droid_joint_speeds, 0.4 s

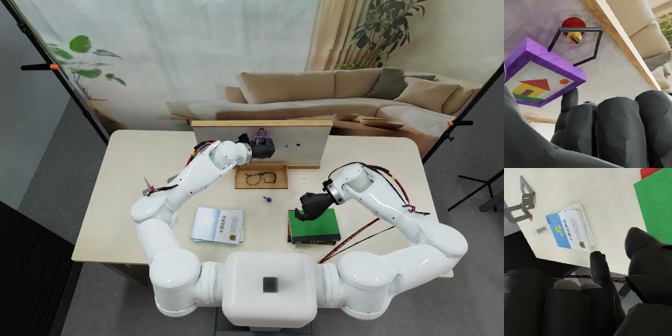R joints -38 -24 18 -101 -127 -29 -73, 337 -140 190, 17 21 -96, 37 -92 -14, 31, tips -9 -133 192, -6 -170 191, -20 -127 109, -5 -129 101, 11 -124 92. L joints 31 -59 -23 -82 148 -19 31, 608 8 273, 88 -1 -47, -2 -100 0, 56, tips -39 99 194, -36 166 191, -34 122 110, -15 126 104, -3 128 97. Camera -146 24 1277, 52 2 -85, 1 -100 -2

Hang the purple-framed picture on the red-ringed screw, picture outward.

[0.00, 0.00, 0.00, 0.00, 0.00, 0.00, 0.00, 0.64, 0.000, 0.000, 0.000, 0.000, 0.000, 0.000, 0.000, 0.000, 0.000, 0.000, 0.000, 0.000, 0.000, 0.000, 0.000, -0.04, -0.07, 0.01, 0.16, 0.01, 0.06, 0.05, 0.49, 0.000, 0.000, 0.000, 0.000, 0.000, 0.000, 0.000, 0.000, 0.000, 0.000, 0.000, 0.000, 0.000, 0.000, 0.000]
